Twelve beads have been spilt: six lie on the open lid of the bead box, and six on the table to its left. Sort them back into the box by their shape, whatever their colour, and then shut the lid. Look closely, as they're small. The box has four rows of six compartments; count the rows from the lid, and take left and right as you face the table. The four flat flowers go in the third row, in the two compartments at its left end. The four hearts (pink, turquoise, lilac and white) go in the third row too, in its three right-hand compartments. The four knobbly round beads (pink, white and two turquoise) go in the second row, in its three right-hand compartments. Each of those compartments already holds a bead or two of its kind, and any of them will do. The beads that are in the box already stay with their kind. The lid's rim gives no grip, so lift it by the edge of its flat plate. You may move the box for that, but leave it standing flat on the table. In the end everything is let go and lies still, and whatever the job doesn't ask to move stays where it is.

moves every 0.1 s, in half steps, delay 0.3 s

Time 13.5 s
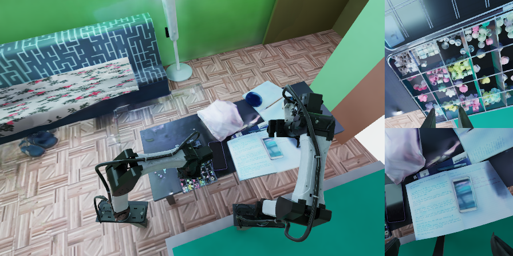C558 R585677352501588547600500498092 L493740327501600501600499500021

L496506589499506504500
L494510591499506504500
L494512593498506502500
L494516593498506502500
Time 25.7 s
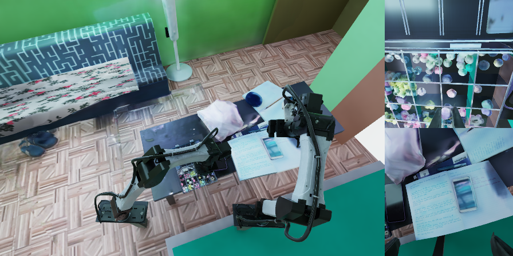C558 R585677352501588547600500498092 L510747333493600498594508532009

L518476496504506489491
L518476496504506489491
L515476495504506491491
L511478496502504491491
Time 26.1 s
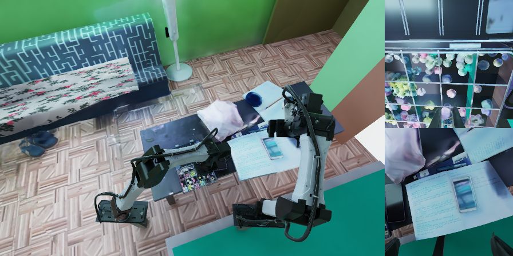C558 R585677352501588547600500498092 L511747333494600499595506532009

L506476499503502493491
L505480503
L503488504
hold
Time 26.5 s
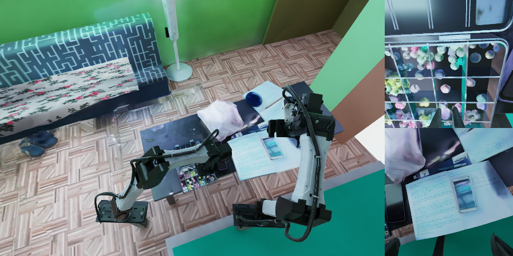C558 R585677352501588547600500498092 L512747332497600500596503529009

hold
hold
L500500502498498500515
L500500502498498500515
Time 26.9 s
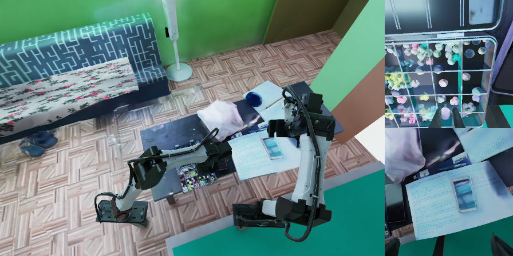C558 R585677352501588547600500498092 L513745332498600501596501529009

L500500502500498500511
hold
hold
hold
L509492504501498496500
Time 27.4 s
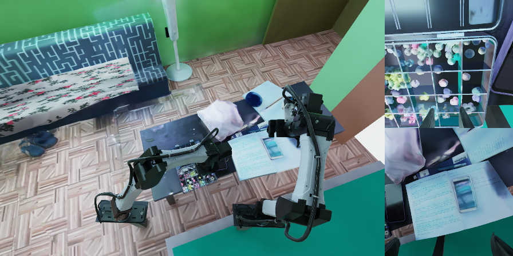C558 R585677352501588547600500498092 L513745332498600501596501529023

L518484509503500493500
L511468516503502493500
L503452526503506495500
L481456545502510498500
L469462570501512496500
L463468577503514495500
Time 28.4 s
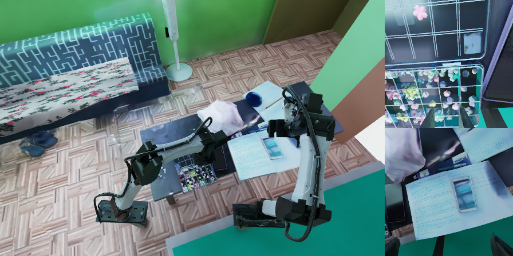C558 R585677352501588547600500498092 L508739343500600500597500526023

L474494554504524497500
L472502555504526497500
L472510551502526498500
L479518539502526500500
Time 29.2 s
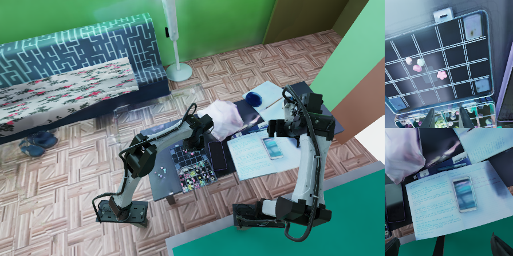C558 R585677352501588547600500498092 L499738360503600503600497506023

L485540505495514507500
L484544499495512507500
L484548499495512507500
L483550497494508509500
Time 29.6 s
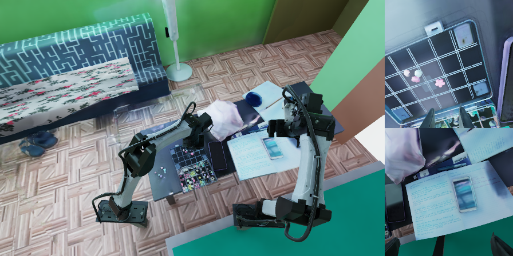C558 R585677352501588547600500498092 L499738362505600504600496497023

L483548497494506509500
L485548499493502507500
L483552497493502507500
L483548497494500509500
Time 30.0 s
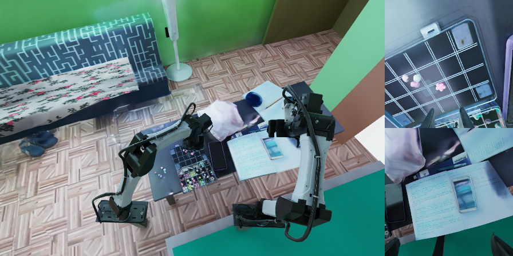C558 R585677352501588547600500498092 L499740362505600504600495493023

L481544496494500509500
L483540497494500509500
L483538497493500507500
L485538497493500507500
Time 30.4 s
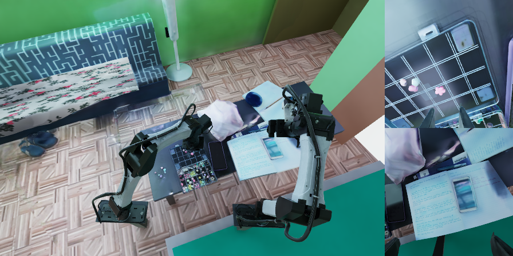C558 R585677352501588547600500498092 L499742362505600504600495492023

L483538497493500507500
L487532497493500507500
L491518498
L498506498
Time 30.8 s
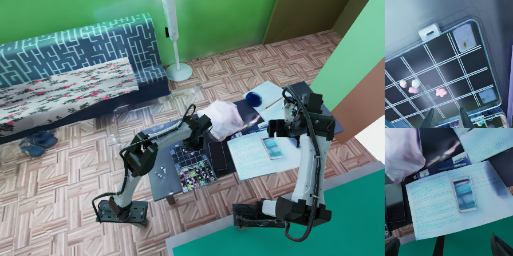C558 R585677352501588547600500498092 L498744362503600503600497493023

hold
hold
L498506498
L496512499498500502500
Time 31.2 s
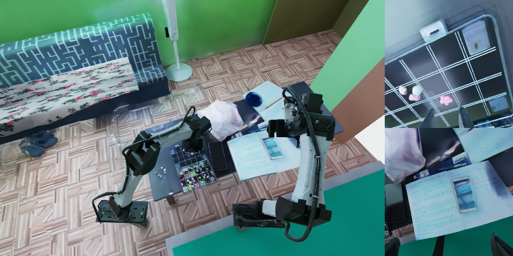C558 R585677352501588547600500498092 L497747362501600501600499493023

L498510500
L498512502
L500516502498500502500
L500514502
L500516502
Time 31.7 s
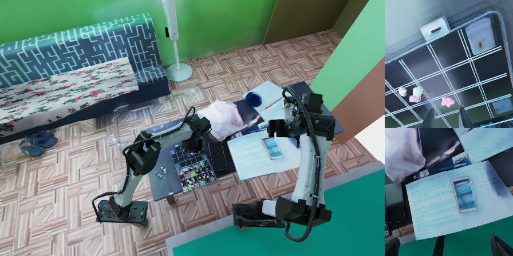C558 R585677352501588547600500498092 L496748361501600500600499492023

L503514504500500502500
L503512504
L500510502
L503504504
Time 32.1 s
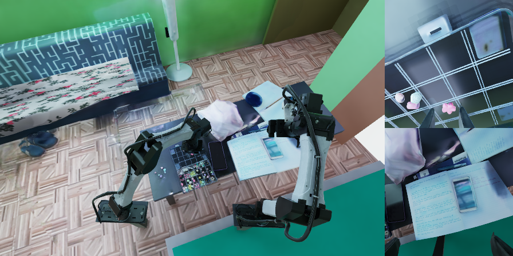C558 R585677352501588547600500498092 L496750361499600499600500492023

L503504504
L503504504
L503504504
L503504504
L503504504
L500504502
L500504502
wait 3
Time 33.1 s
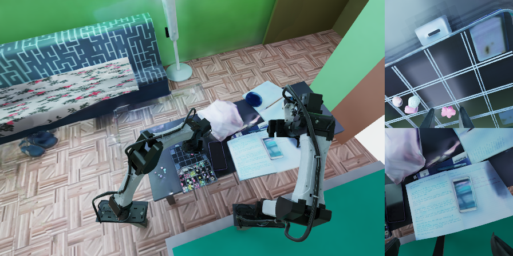C558 R585677352501588547600500498092 L496751361499600499600501492023

hold
L500502500498500502484
L500502500498500502484
L498502498498500502494
L496502499498500502495
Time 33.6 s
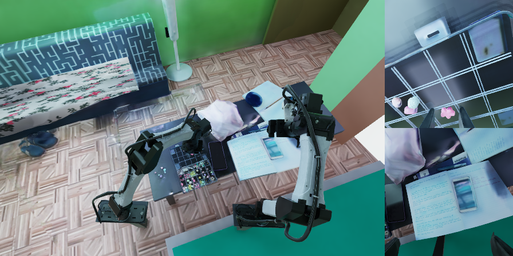C558 R585677352501588547600500498092 L497751362500600499600500492014

L496502499498500502495
L498502498500500502495
L503470504505500495490
L508438509512500489490
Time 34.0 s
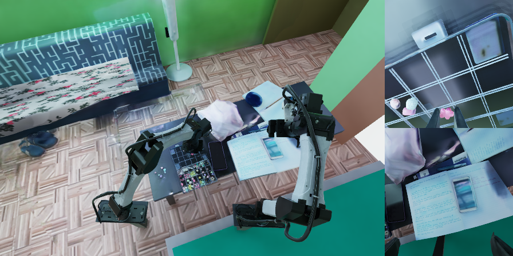C558 R585677352501588547600500498092 L497751362500600499600500492013

L504424497512496489490
L501410485510490490490
L496408458508484488490
L493414434507480486490
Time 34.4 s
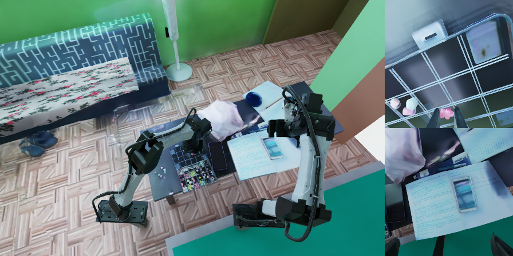C558 R585677352501588547600500498092 L496751362499600500600501492013

L495426424505480487490
L498438419505480487490
L495446417505476487490
L495450424506476489490
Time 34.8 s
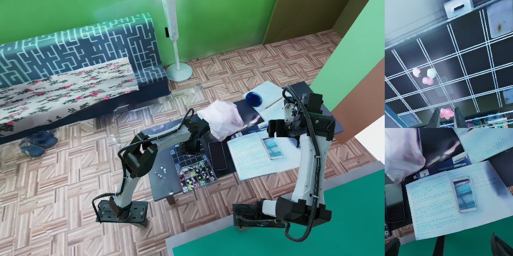C558 R585677352501588547600500498092 L493745356497600501600503499013

L495452425505474487490
L495458424505470487490
L493462426503468487490
L496464431503466487490
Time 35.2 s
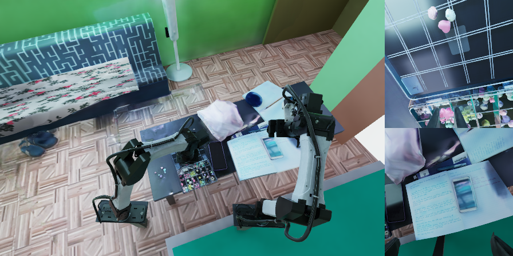C558 R585677352501588547600500498092 L490743343496600501600504508013

L497468444503464487490
L498472449502464487490
L501474457502464487490
L502476461502464487490
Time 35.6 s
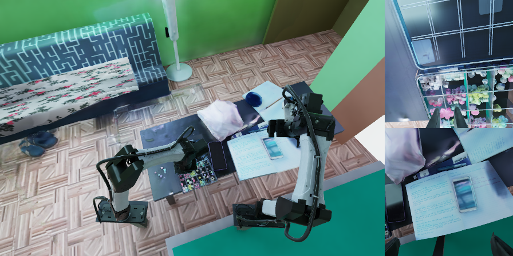C558 R585677352501588547600500498092 L486743331494600501597505523013

L505476466502464487490
L506478470502466487490
L510474478501474485490
L509476482501482485490
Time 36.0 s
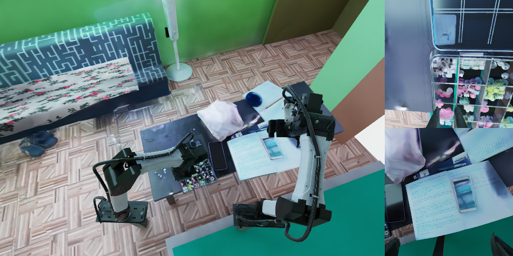C558 R585677352501588547600500498092 L485744326492600500592507539013

L511478485501486485490
L511480485501490485490
L511482485501494485490
L509484486499496486490
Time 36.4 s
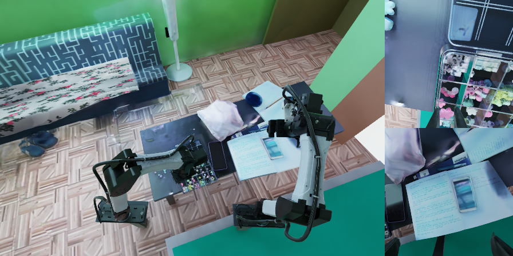C558 R585677352501588547600500498092 L484746325492600500587507548013

L509484486500498488490
L511480485500500488490
L509478486500500488490
L509478486500500488490
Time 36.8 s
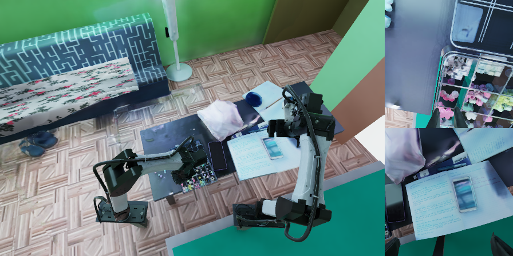C558 R585677352501588547600500498092 L484747325493600501586506551013

L509478486500500488490
L509478486500500488490
L509478486500500488490
L510478488498500488490
L511482492498498490490
L507490494499498494490
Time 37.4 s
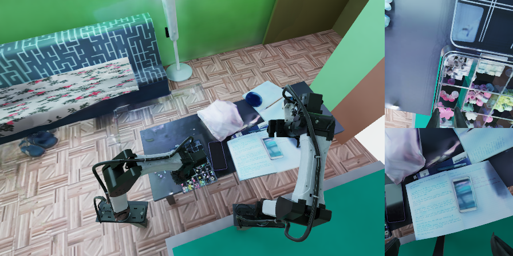C558 R585677352501588547600500498092 L484747324494600501586505550013

L503496495
hold
hold
hold
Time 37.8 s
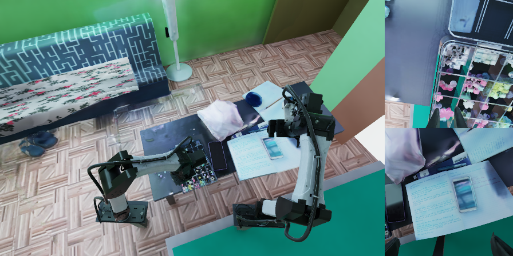C558 R585677352501588547600500498092 L486745323498600501586502551013

hold
hold
L498500500500500500514
L500500500500502500508
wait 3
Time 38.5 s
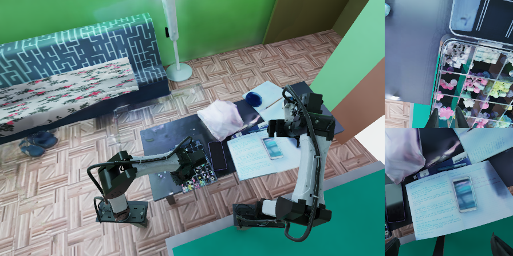C558 R585677352501588547600500498092 L486745323498600500586501551023

hold
hold
L509492506502500498500
L518486511503500493500
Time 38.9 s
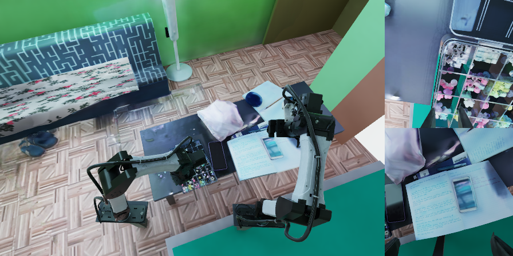C558 R585677352501588547600500498092 L486745323498600500586501551021

L517468521503496493500
L517450531503492493500
L514446560505486493500
L509452584505482493500
L503464593503480495500
L499482594502482500500
L497498595498484502500
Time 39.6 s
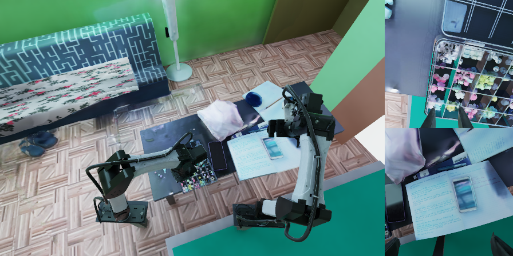C558 R585677352501588547600500498092 L487738329501600501583498556021

L493506595498484502500
L493510597498482502500
L493512597498480502500
L494514571498486502500
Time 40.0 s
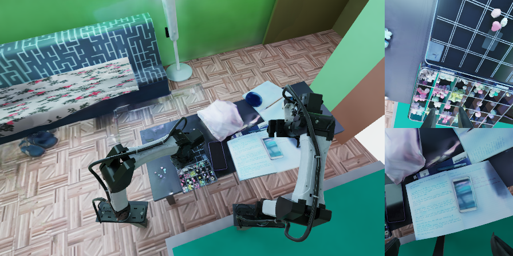C558 R585677352501588547600500498092 L487735341502600502577497563021

L494518562498482502500
L495518564498480502500
L494524569498474502500
L490530563496468503500
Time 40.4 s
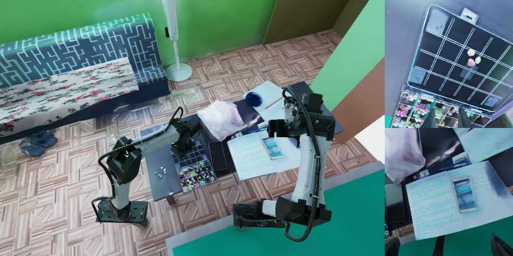C558 R585677352501588547600500498092 L486736353502600503571497571021

L492530551496466503500
L493530544498466500500
L493530536498464500500
L494530532498464500500
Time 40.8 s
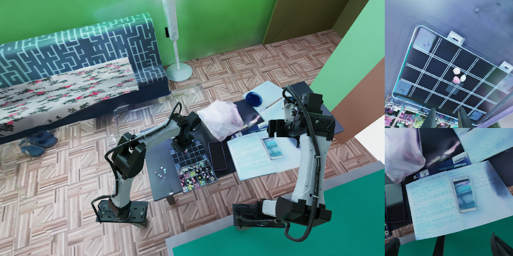C558 R585677352501588547600500498092 L486738362502600503562497579021

L497526525498472502500
L497526523498476502500
L496526521500480500500
L496526521500484500500
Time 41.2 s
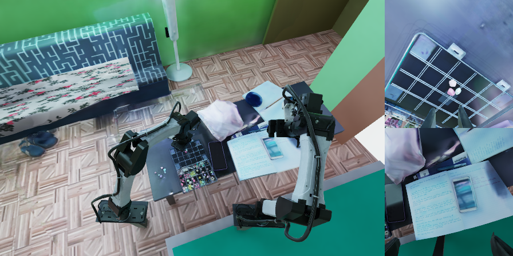C558 R585677352501588547600500498092 L485741364501600502550498586021

L491530516496488503500
L488534511495490505500
L488538511495492505500
L487534509495492505500
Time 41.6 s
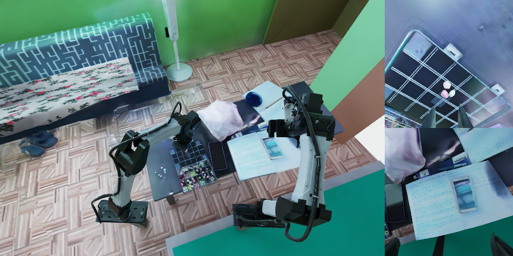C558 R585677352501588547600500498092 L487742365502600504546496589021

L485532507495492505500
L483530506495492505500
L483530506495494505500
L483530506493494506500
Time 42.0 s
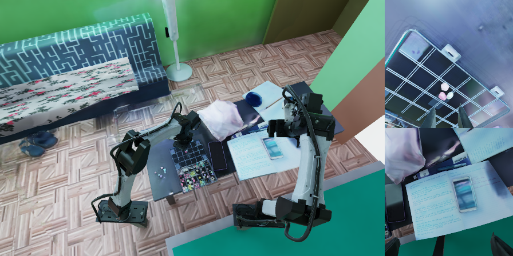C558 R585677352501588547600500498092 L487743366502600504545495589021

L483528506495494505500
L487524505495494505500
L492512502
L498506500
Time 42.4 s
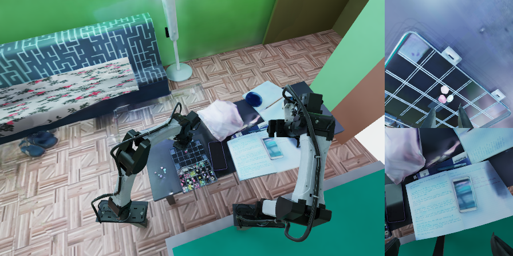C558 R585677352501588547600500498092 L486745367501600503544497590021

hold
hold
hold
L498506502
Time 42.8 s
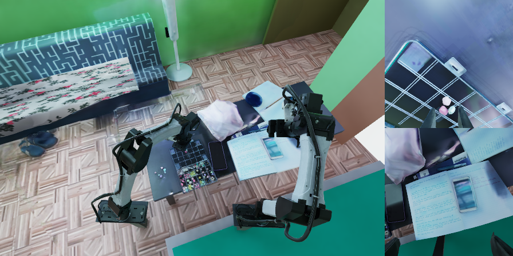C558 R585677352501588547600500498092 L485747367500600501542499591021

L496510503498500502500
L496510501
L496512501
L500512502500502502500
L500508502
L500514502498500502500
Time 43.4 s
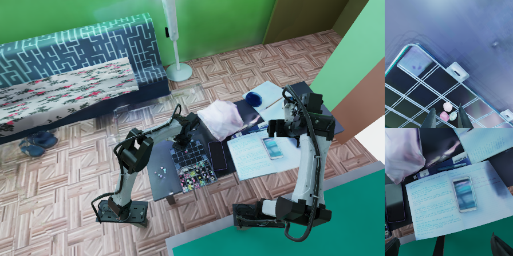C558 R585677352501588547600500498092 L485749366499600500542501591021

L501514504
L501510504
L503504505
L503504505
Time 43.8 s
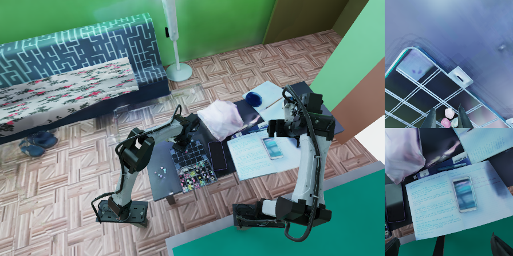C558 R585677352501588547600500498092 L484751366497600498542503591021

L503504505
L503504505
L503504505
L501504504
L501502504
L500504502
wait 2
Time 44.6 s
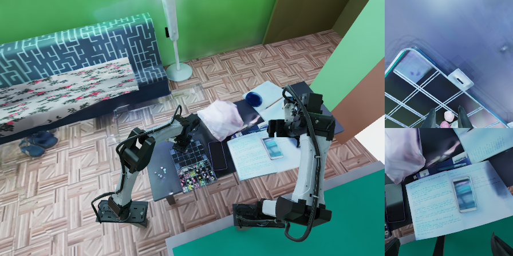C558 R585677352501588547600500498092 L484751366498600499542502591021

hold
hold
hold
hold
L498502498498502502495
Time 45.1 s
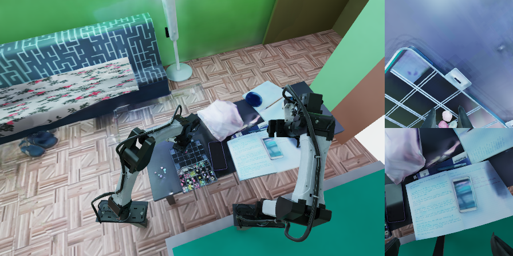C558 R585677352501588547600500498092 L485751367498600499542501591021

L498502498498502502495
L497502496498502502494
L497502496498500502494
L497502496498500502494
L497502496498500502495
L497502496496502501495
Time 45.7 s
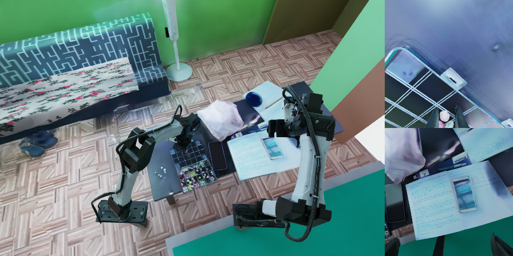C558 R585677352501588547600500498092 L485751367499600501542500591014

L497502496
L497502496
L497502496
L502470502505500495507
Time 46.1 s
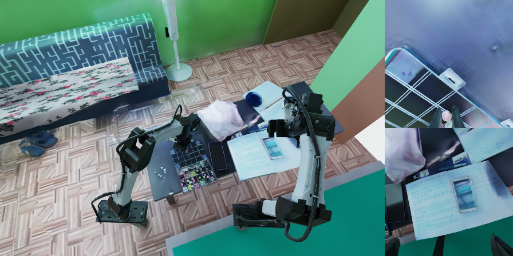C558 R585677352501588547600500498092 L485751368498600500542500591009

L508438509512500489500
L515424501512506489500
L524410495512512489500
L549406480514518487500
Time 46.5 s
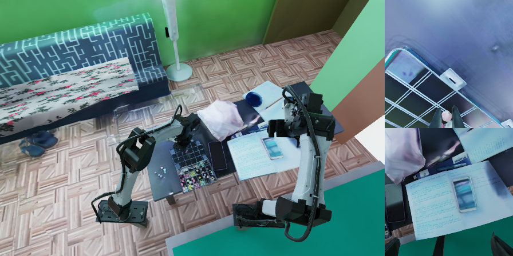C558 R585677352501588547600500498092 L485751367498600500542501591009

L574406471517524482500
L583412465519526482500
L583420457517528482500
L581424455515528483500
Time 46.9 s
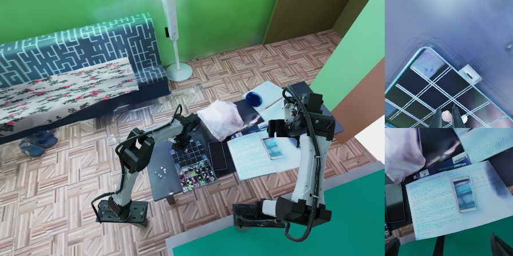C558 R585677352501588547600500498092 L484748363495600496545506589009

L572428463515524483500
L574432462515528483500
L576436460513530483500
L573440459511536483500
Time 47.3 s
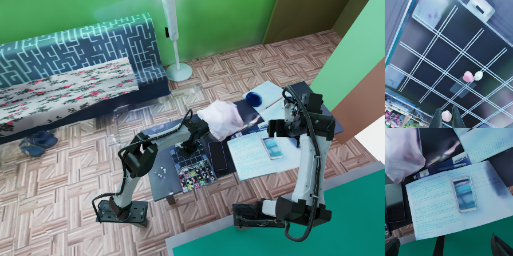C558 R585677352501588547600500498092 L494746353494600497558506581009

L572448461511538483500
L561458467507538486500
L555466470506540489500
L550474476506540489500
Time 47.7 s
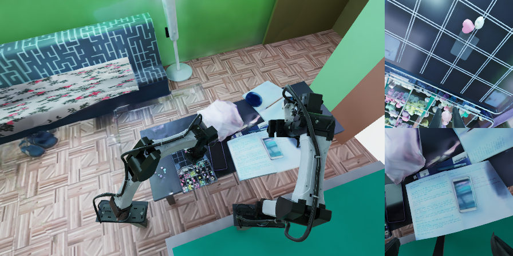C558 R585677352501588547600500498092 L501743345495600499570504571009

L546480476504542491500
L543480481504542491500
L542480485504542489500
L535476493506532489500
